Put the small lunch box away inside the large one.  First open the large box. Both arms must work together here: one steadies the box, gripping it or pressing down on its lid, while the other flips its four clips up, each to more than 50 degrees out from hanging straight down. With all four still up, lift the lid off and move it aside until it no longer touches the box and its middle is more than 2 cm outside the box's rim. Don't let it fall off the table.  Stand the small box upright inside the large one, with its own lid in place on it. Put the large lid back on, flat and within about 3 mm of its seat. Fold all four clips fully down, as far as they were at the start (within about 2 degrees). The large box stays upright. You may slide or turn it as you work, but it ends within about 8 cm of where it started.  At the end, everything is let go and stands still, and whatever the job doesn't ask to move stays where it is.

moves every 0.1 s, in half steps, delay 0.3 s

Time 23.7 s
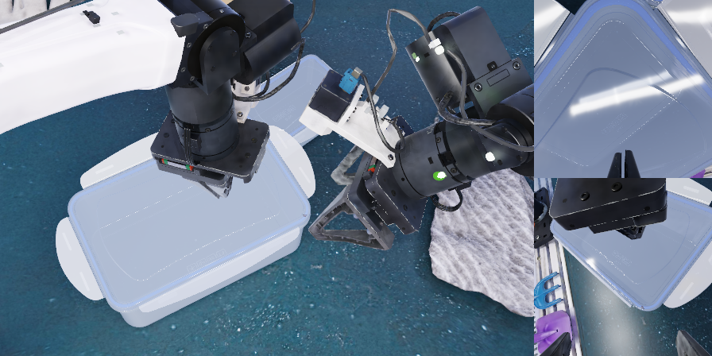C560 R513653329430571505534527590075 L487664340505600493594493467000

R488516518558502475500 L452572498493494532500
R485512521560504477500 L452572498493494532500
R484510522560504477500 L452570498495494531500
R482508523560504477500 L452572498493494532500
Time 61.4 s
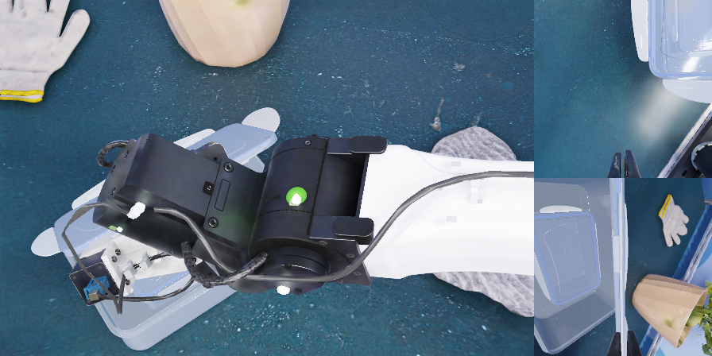C560 R479638327465572560460431559002 L424643336528595516549500413000

R513498491505504506499
R513494493504504505499
R513494493502504506499
R511494495502504506499
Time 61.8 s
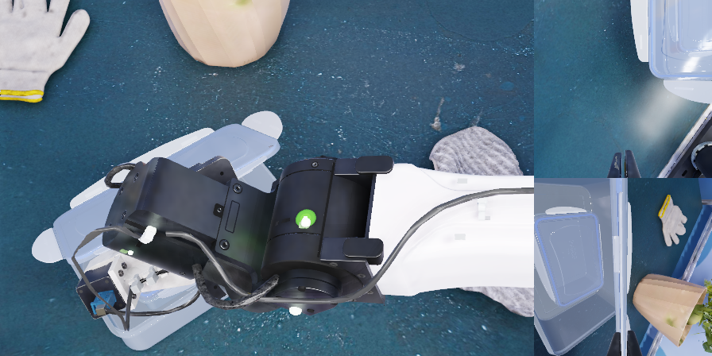C560 R480639325464570561461429558002 L424643336528595516549500413000

R511494495502504506499
R509494496
R506494498
hold
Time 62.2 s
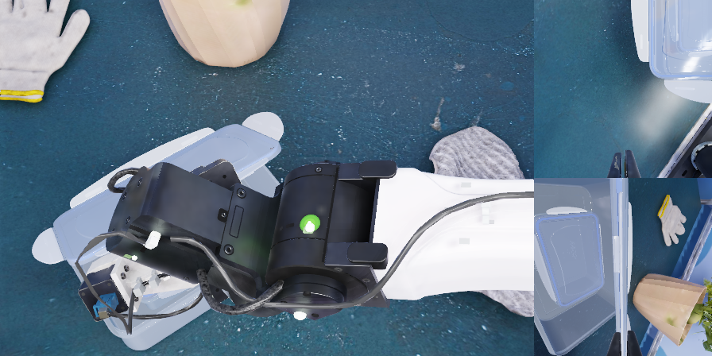C560 R481639325463570562461428558002 L424643336528595516549500413000

hold
hold
hold
hold
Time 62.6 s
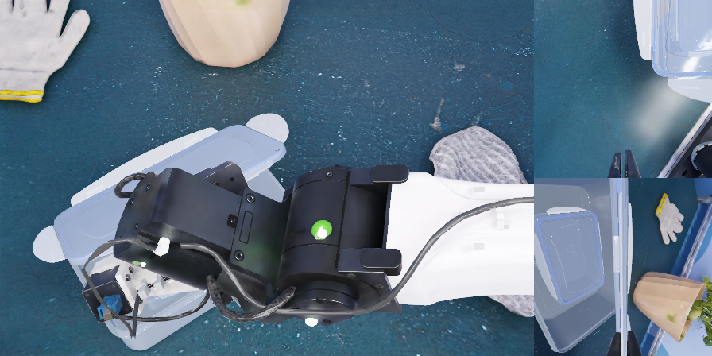C560 R482639324463569562464427558002 L424643336528595516549500413000

hold
R513520483507494503499
R528540467513488508499
R534550458516486508499
R521552465518488512499
R507552475523494515499
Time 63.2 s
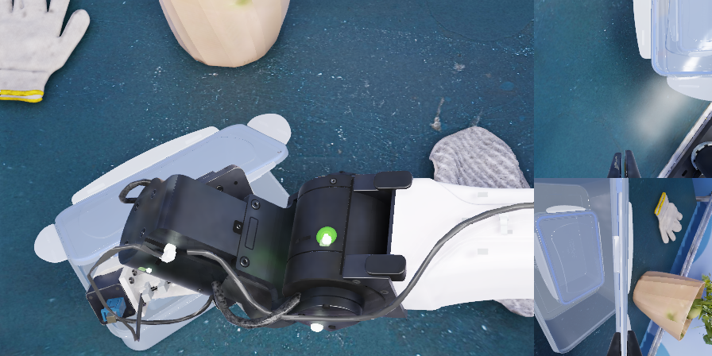C560 R483641323462567563464426557002 L424643336528595516549500413000

R502556482521496512499
R499550486518498512499
R494532492515500511499
R493528493511500509499
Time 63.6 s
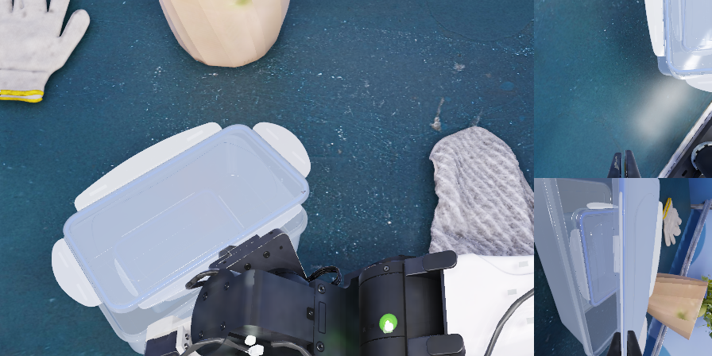C560 R490651316455560566465420549002 L424643336528595516549500413000

R492524496508500504499
R493524497506498501499
R494522499
R494524499
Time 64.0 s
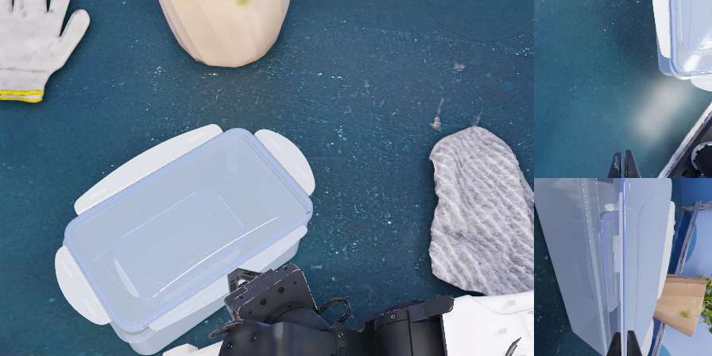C560 R491657314452553570470415543002 L424643336528595516549500413000

R494520499502498496514
R496518498503498493511
R496516498503498493508
R497516500501498492500
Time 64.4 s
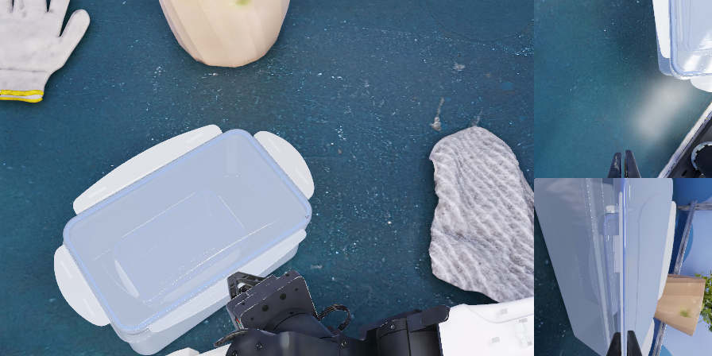C560 R491658314451551571472414542003 L424643336528595516549500413000

R497516500501498492500
R497516500501498492500
R503506490501498494507
R510494483500498497507
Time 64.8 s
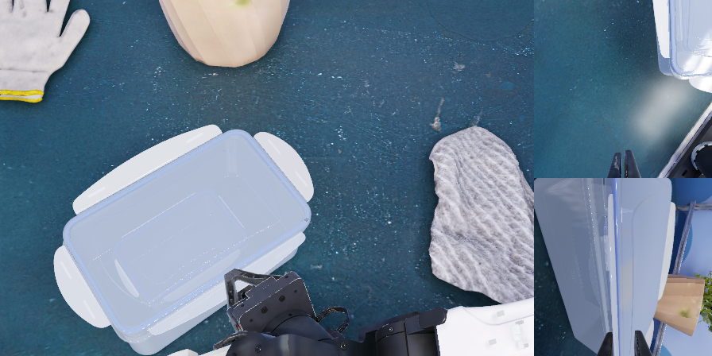C560 R491659313450550571472414542012 L424643336528595516549500413000

R521480470500498497496
R530472463499502498493
R537462493485500496493
R539460526469498491500
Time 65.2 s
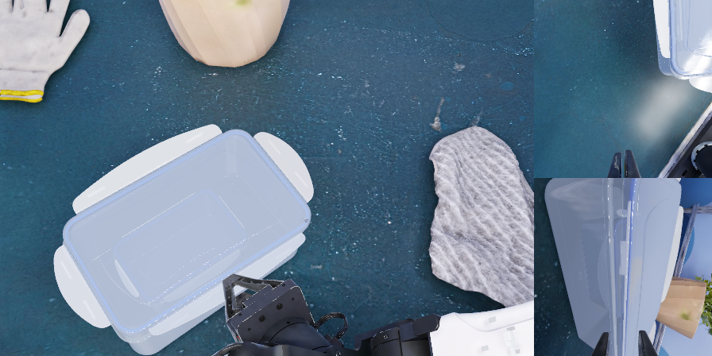C560 R491660311451551570469414540017 L424643336528595516549500413000

R535462559457494489500 L515508487500498500500
R530474565451486486500 L530516473
R519496533458478483500 L531518471
R513510525458472483491 L540528459497494500500
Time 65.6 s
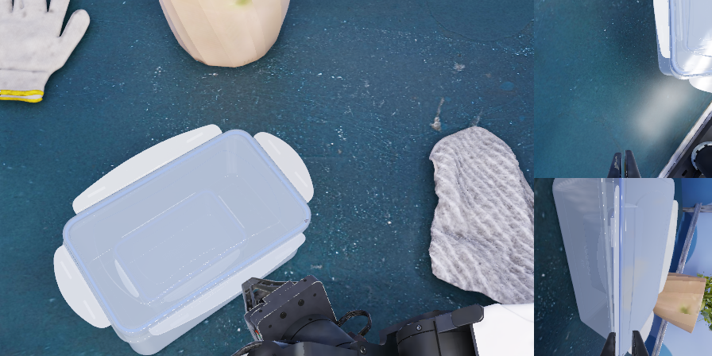C560 R496654312452556568469417546009 L424643336528595516549501413000

R507508527455470486491 L546536454496490498500
R507502537457474489500 L548540453496490498500
R504504539459474490500 L548538453497486500500
R503512532456470490500 L550538456497484500500
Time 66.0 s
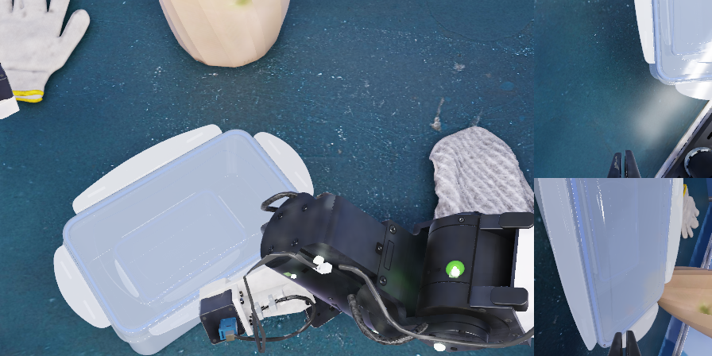C560 R500652324454570555465429561000 L429644331527595518548503412000

R502514530456470490500 L552542453494484499500
R503510532455472493500 L546538457494482499500
R501510522456472494500 L537536469496480501500
R502510513460476496500 L530532476496478501500
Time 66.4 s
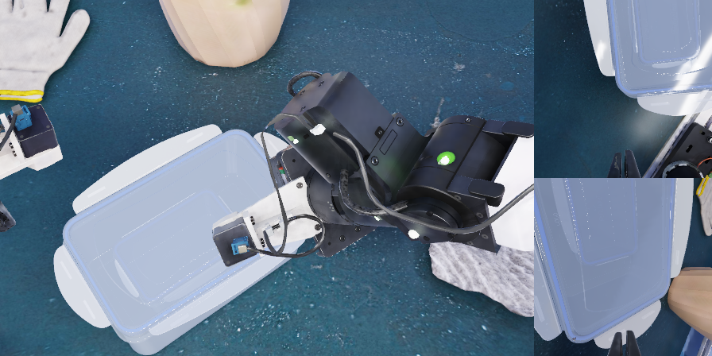C560 R502653337457580541460442571000 L439649322528594518547503412000

R502510503463478497500 L523528484497478500500
R503508493466480497500 L517524490498480501500
R501506492469482498500 L513522493498482501500
R503504490470486499500 L509520496498486501500
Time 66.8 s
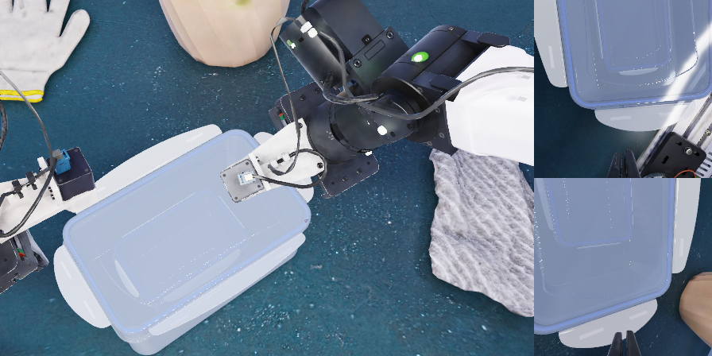C560 R503655347458587525454456577000 L446653314528595517549501413000

R505504489472488498500 L508518497500486500500
R505504489473490500500 L508518497500490500500
R505504489473490500500 L509518496501490502500
R505504489473490500500 L509518496500492503500
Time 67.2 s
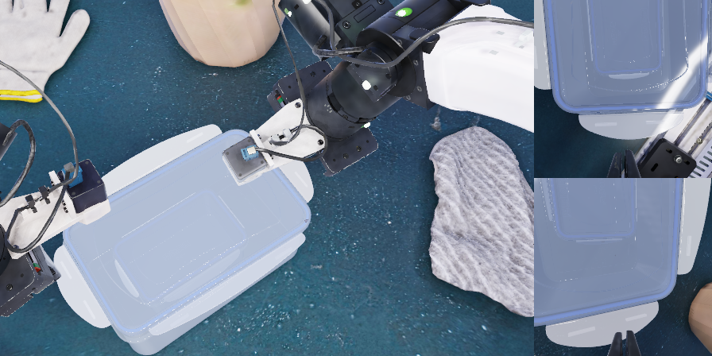C560 R503656350459590514449465578000 L449655312527594518553501415000

R504500485477492502500 L507516500501492502500
R502498479480492502500 L501514504500492500500
R501496474482494503500 L499512506500492500500
R501494477485494503500 L499512506
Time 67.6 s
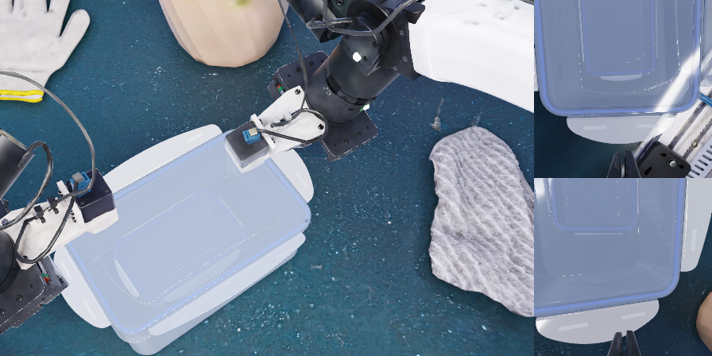C560 R504658353461592507447471580000 L450656310528594518553501415000

R500494480485496503500 L499512506
R500496480488496504500 L499512506
R498496484488498504500 L500508503
R499498488491498501500 L500504503
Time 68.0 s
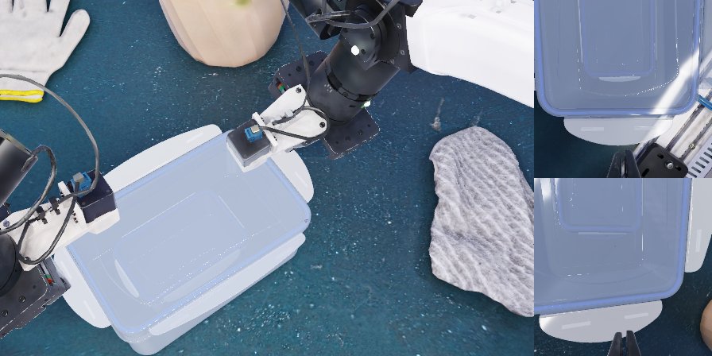C560 R504658352461592504445473579000 L451656310528594518555500416000

R500498493
hold
hold
hold
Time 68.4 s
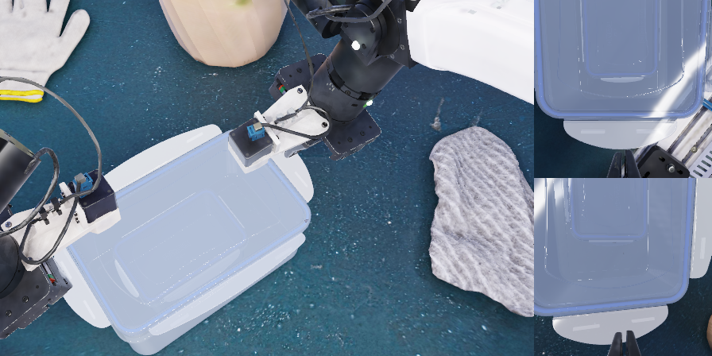C560 R504657350460592499445476580000 L451657310527594519556500417000

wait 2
R507500503
R514500502
R513512501 L504512499
R509524499 L506522498
R506532495 L504530499
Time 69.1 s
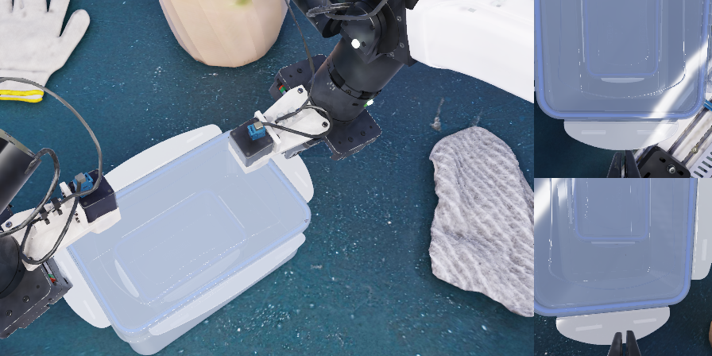C560 R504657350460592498445477580000 L451657311527594519556500417000

R506536498 L503528500
R508536504 L500524500
R512540506 L496526498
R511544502 L497526500
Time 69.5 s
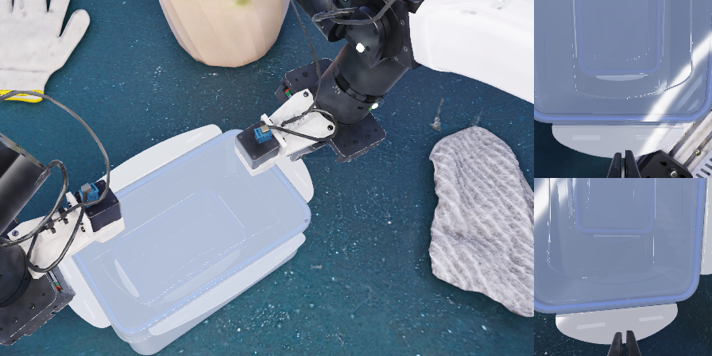C560 R506660350460592498445478580000 L451661310526595517556500417000

R507548500500500500500 L501528502502502499500
R492546486497498502500 L518520514506504495500
R478544476494496505500 L532514527510504490500
R468540466492494506500 L545506539514502485500
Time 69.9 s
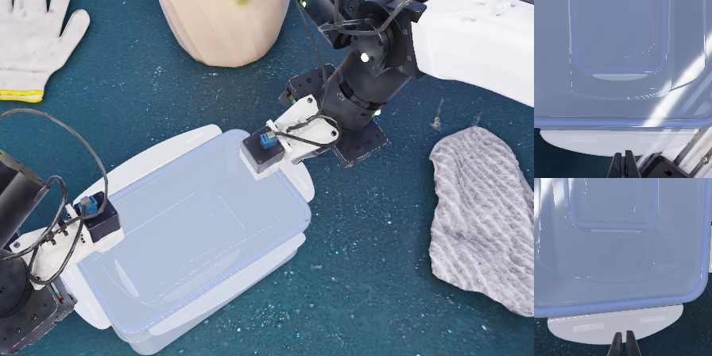C560 R506663351458591499445476580000 L450665309527594519556500417000

R461540459491492509500 L556502546516502481500
R464540460489494508500 L553500546518502480500
R467540457487494509500 L554492547521502478500
R468542456486492508500 L554484547524502475500
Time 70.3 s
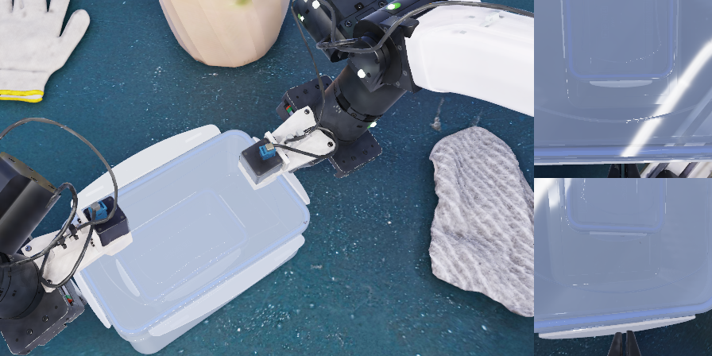C560 R505667350457590499445474579000 L452670311527594520556501417000

R470542455485492506500 L554480547524502475500
R488544467487496499500 L532488531515502484500
R505544479493500493500 L512496513505500494500
R514542482493502490500 L501502504502500499500
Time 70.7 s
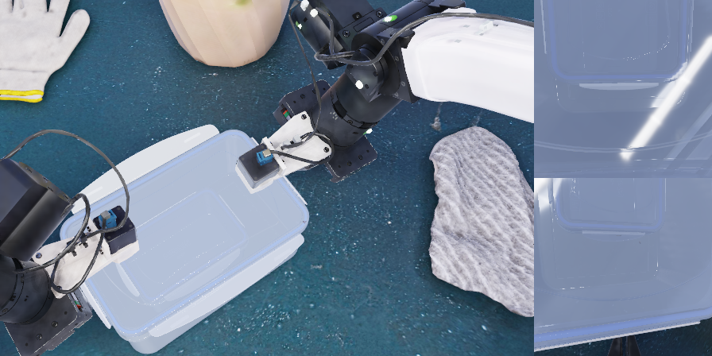C560 R504669351456590502446472579000 L452674311526595518556501417000

R527512490491502491500 L487476492
R538478502493502493500 L473450483
R528444485503494493500 L477424502498512497500
R515420467513488491500 L488410524492526496500
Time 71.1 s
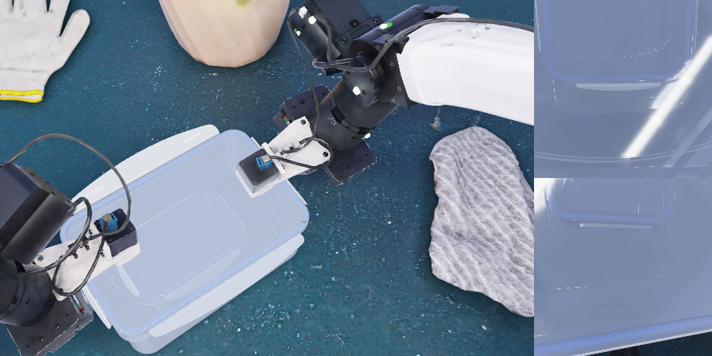C560 R505672351458591501446473580000 L452675311526595518556501417000

R496410429521480488500 L509416550485540496500
R483408408528476485500 L528426559481554494500
R479430409530478481500 L544440564485558489500
R481454420529484479500 L550452565489554485500
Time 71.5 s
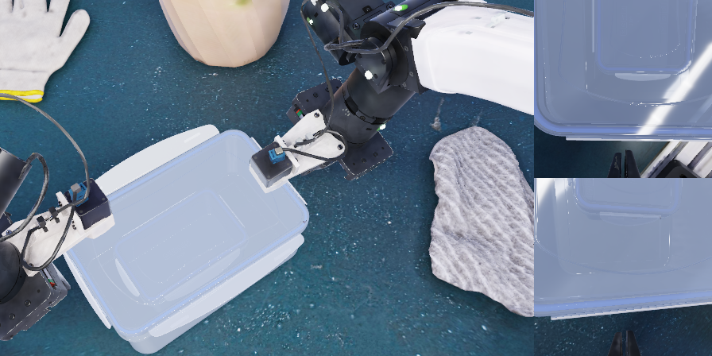C560 R508666349461592500443476578000 L447664315526595520557501418000

R489476437524492478500 L546464553493546483500
R488488442525494480500 L547472555494540485500
R482490441528494480500 L549480561492536486500
R479488446528496485500 L548486559492532486500
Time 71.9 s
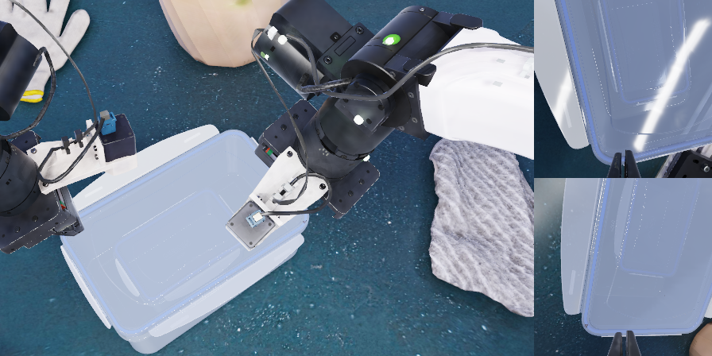C560 R501655333466594506428470563000 L452657327529596504538493408000

R480492455527496486500 L543492553493528487500
R485494472525500490500 L538496542493524487500
R486494481523502491500 L533496535495520489500
R487496485521502492500 L531496529495518489500
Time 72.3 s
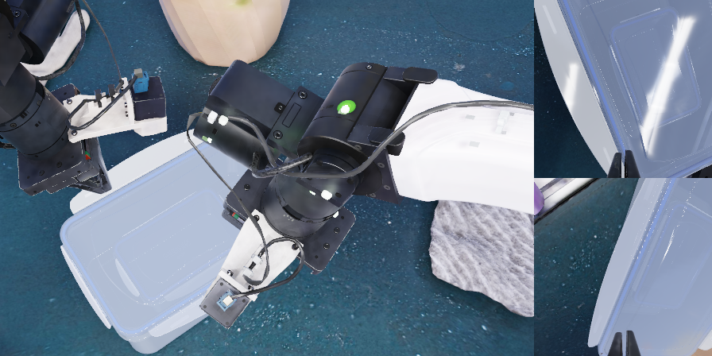C560 R496655321474596511419472552000 L458656337532595496523488403000

R491498494515504494500 L523494515495512489500
R494500499514504495500 L523492511496510491500
R493500500514504495500 L520494508496510491500
R490500497514502495500 L521496512494510492500
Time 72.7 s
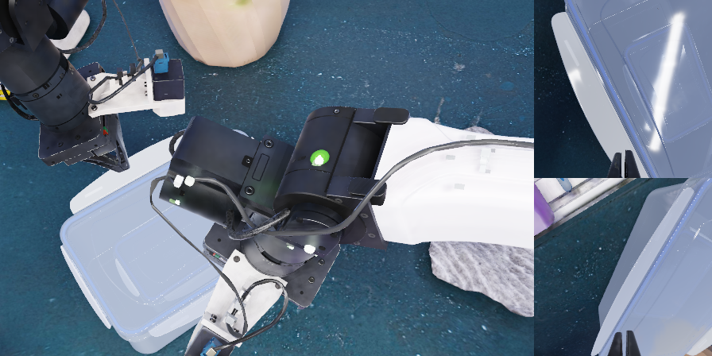C560 R493655315478596518416472546000 L462657344533594492515487402000

R488502494514500495500 L521498512494510492500
R491502494514500495500 L521498512494510492500
R492502496512500496500 L521496509494508492500
R492500499512502496500 L520496508494508492500
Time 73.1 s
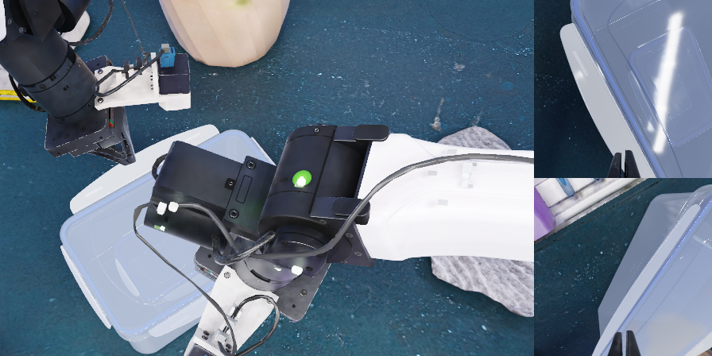C560 R492656313480596520414473544000 L463658346534594491512486402000

R495496504510504497500 L517494503494506492500
R496494505510504500500 L516494498494506492500
R500494507508504501500 L514492495494506492500
R500494507507504500500 L514492495494504492500
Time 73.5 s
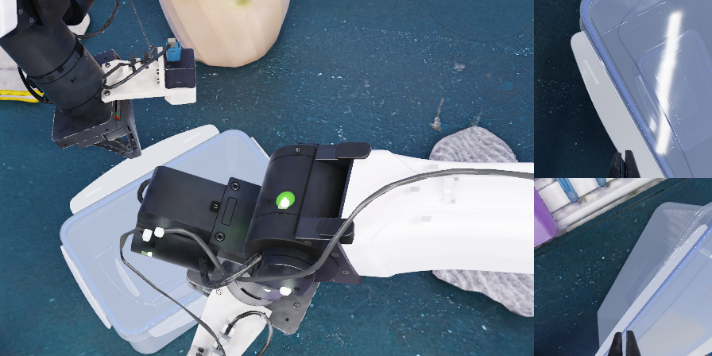C560 R491657311482596522413474541000 L464659348534594490510486402000

R499494506507504500500 L514492495494504492500
R499494506507504500500 L514492495494504492500
R499494506506504501500 L511494495495504494500
R500496503 L508496494495502496500
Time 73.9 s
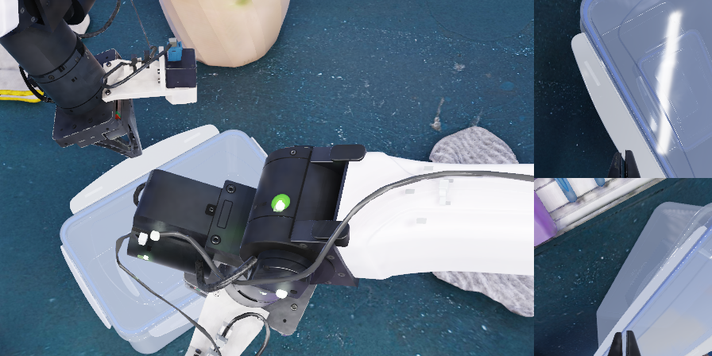C560 R490657312483596523413474541000 L464659349534593490510486401000

R500498503 L504498495
hold
hold
hold
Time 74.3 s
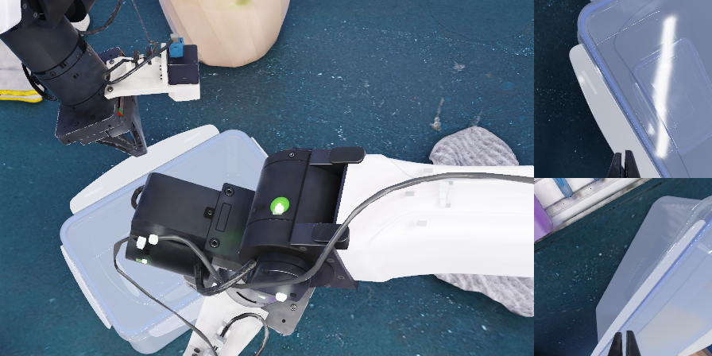C560 R490657312483595526413473542000 L466658348537592488508484402000

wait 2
R493492517494504499500 L496496491492488496500
R487486537488510497500 L494490482483474493500
R481490556480512500500 L492484471474462492500
R485504565473512500500 L487482465470454489500
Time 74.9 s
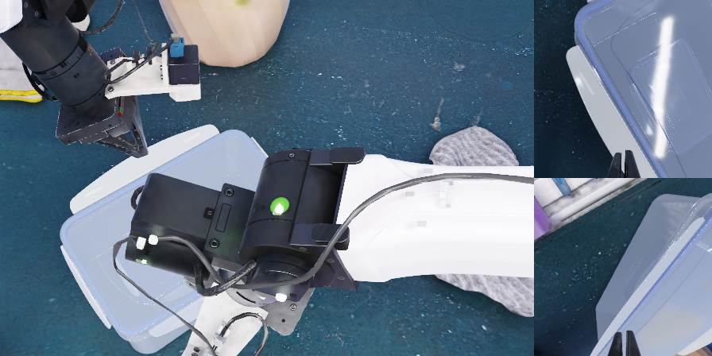C560 R490656312483595526413473542000 L466658348537592486508482402000

R495524551472506503500 L485478459467452489500
R494534536473498507500 L485474459466450487500
R497546512480494507500 L489474461466450487514
R493554500487492507500 L490476458465450486505
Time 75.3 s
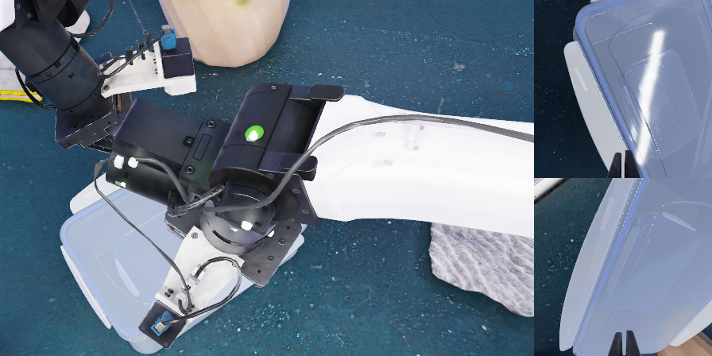C560 R487654323483596522419474552000 L466656345543589482520471406000

R508566484486492495500 L491476460465450486508
R525570477484492485500 L491476460465450486500
R533556488487494482500 L492476461466450487516
R542544500490498483500 L492476461466450487511
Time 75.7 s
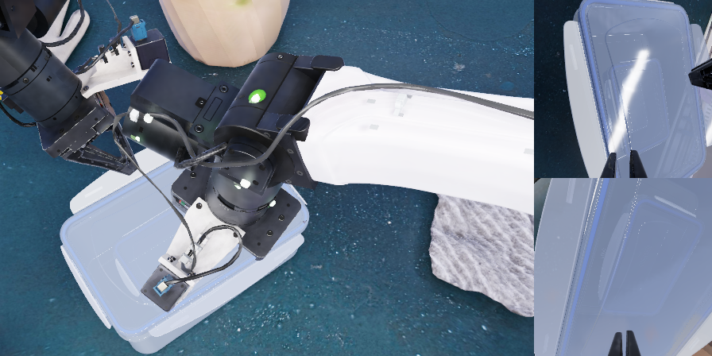C560 R487658328481597516420475555000 L464653341552583480538456419006

R553536516494498485500 L492476461465450486515
R568536530494500485500 L490476463465450486510
R578536540495500484500 L490478463465450486515
R581536540495498484500 L491478464465450486511
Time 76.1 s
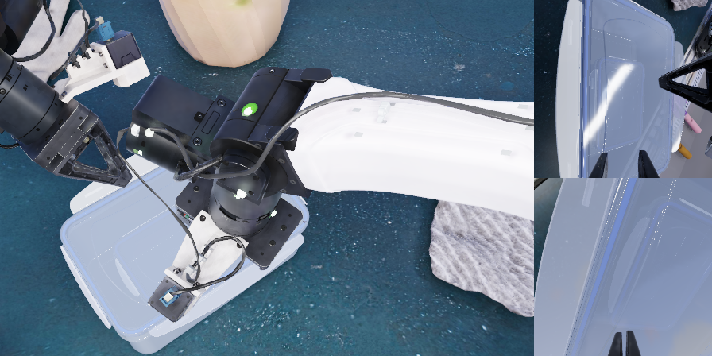C560 R488662327484598513419479555000 L463650336562576480551442437022

R566534526494496485500 L491478464465450486516
R500500500500500500500 L500500500500500500510
R500500500500500500500 L500500500500500500505
R499500496 L499504506
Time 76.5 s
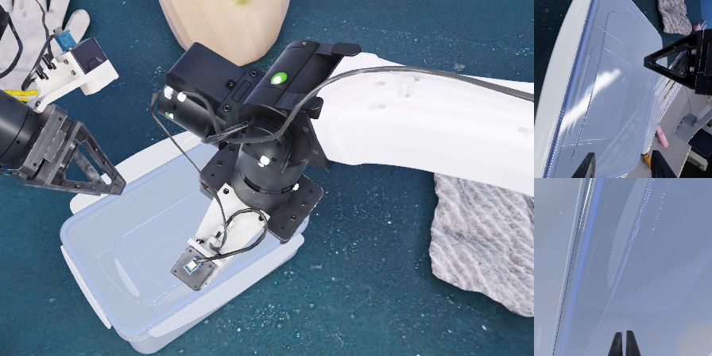C560 R493662333484598513421479557000 L461647332570569485560431460041

L494502499
L495502496
L495500496
R503482500 L494498485500482503531
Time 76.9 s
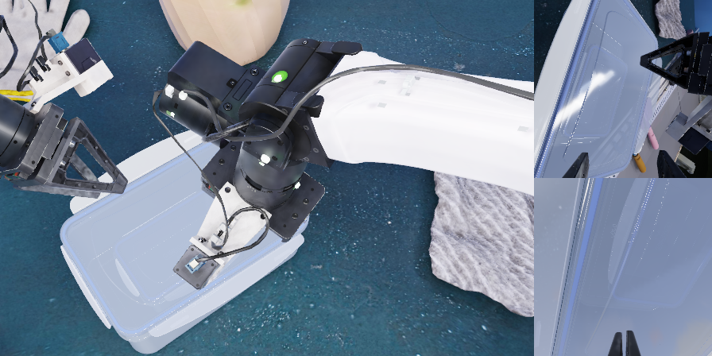C560 R493662334484598514420479557000 L462646332572568484559429463049

R501462502 L491494474498466504531
R509454499498494504500 L487494465496452505520
R521460495497488507500 L485496469492446506500
R525478490496488505500 L481508477487442507506
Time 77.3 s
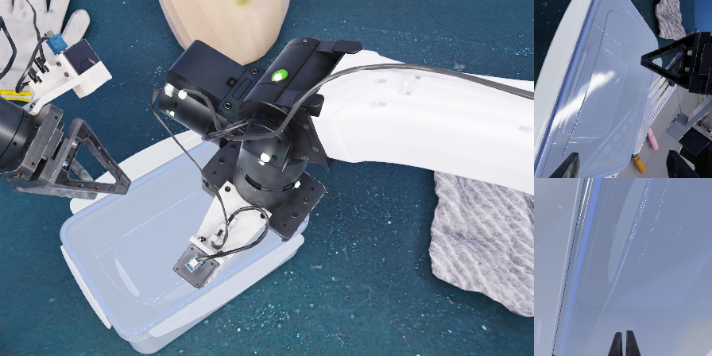C560 R493661334484598514420479557000 L461646331572568486561429465071

R520484490495490504500 L476516480485440506500
R515498487494492502500 L474522482485438506506
R512506486494494499500 L474524484485438506500
R511506487494494499500 L475528489485436506500
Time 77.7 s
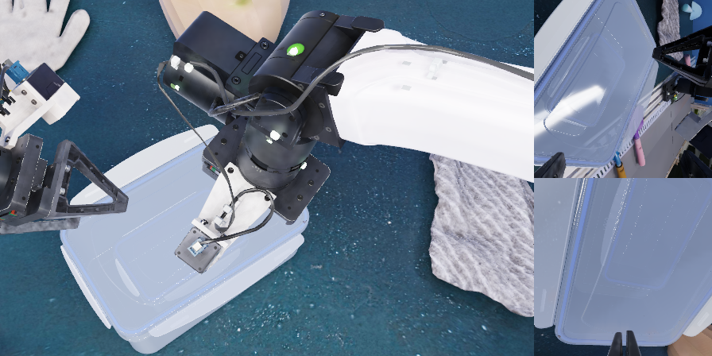C560 R493655335481597515420476555000 L460644324573568502567428481085

R512506489494494499500 L477532492484436505500
R510504490496496501500 L481538494484436505500
R505500494 L483538497484434505500
R502498496 L489540505486432505500
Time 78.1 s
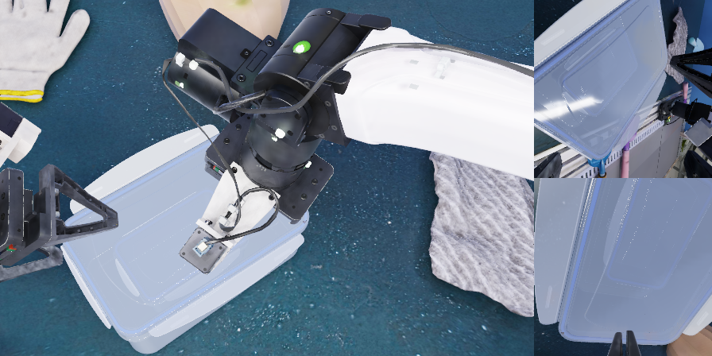C560 R494655334481597513419477554000 L457646318570569517570429505089

L492542516486428505500
L489554530492438503500
L486564545498446501500
L485564555504456499500
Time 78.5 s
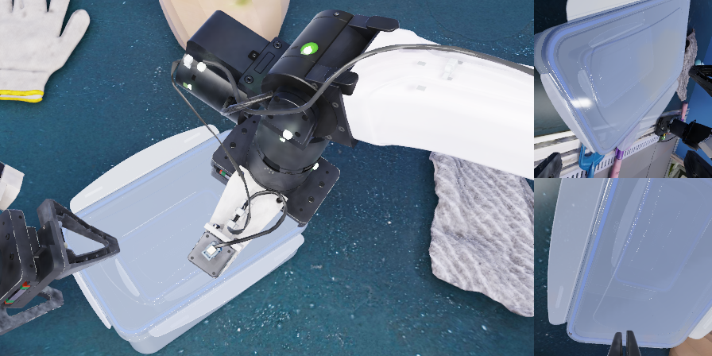C560 R495655333480597511419477553000 L457651312564572525568431524089

L497554547509472499500
L514528549512480496500
L527508552514486495500
L532494558516490491500
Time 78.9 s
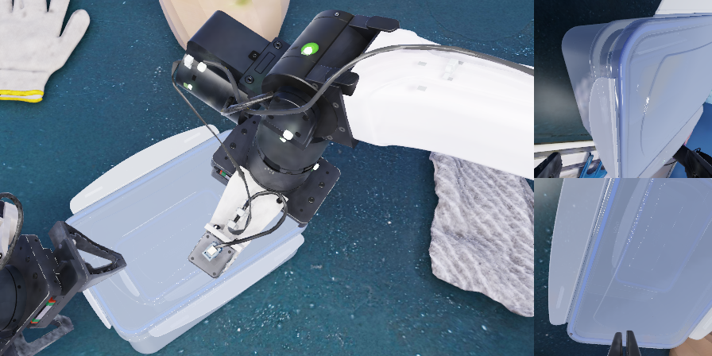C560 R495655333480597511418477553000 L456663312557576530565436541089

L532492561517494485500
L529488561520500476500
L529484558521508468500
L532482551524518461500
